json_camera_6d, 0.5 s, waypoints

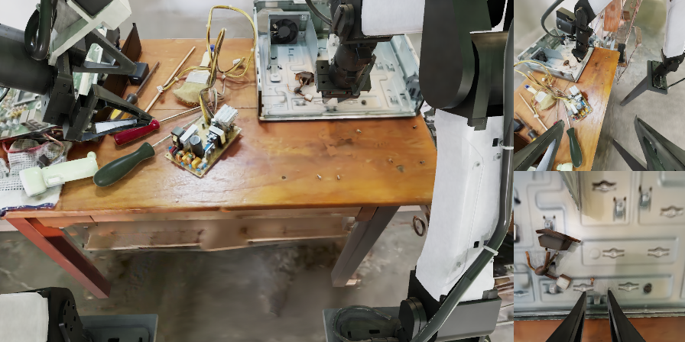R 158 -154 759, -2 29 96, 100 -2 3, 26. L -148 -95 428, 76 13 64, 34 76 -55, 91. Camera 548, 2 -58 -81
{"right": {"position": [0.158, -0.154, 0.759], "rotation": [-0.031, -0.957, 0.288, 0.999, -0.023, 0.032], "gripper": 0.026}, "left": {"position": [-0.148, -0.095, 0.428], "rotation": [0.556, -0.637, -0.534, 0.341, 0.761, -0.553], "gripper": 0.091}}

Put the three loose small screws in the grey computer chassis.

{"right": {"position": [0.148, -0.016, 0.632], "rotation": [0.107, -0.816, 0.568, 0.994, 0.097, -0.048], "gripper": 0.036}, "left": {"position": [-0.147, -0.095, 0.428], "rotation": [0.556, -0.637, -0.534, 0.340, 0.761, -0.553], "gripper": 0.092}}
